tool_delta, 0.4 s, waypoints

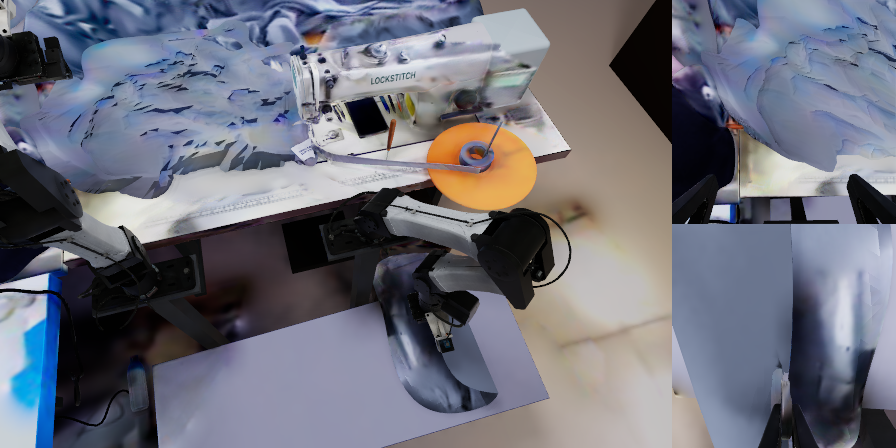R 239 1020 284, 20 98 -8, -97 18 -19, 9. L -503 502 545, -12 87 48, 97 0 24, 95. Camera 1145, 0 88 47, 100 0 0

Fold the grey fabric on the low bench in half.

R511548553487520486491 L500500500
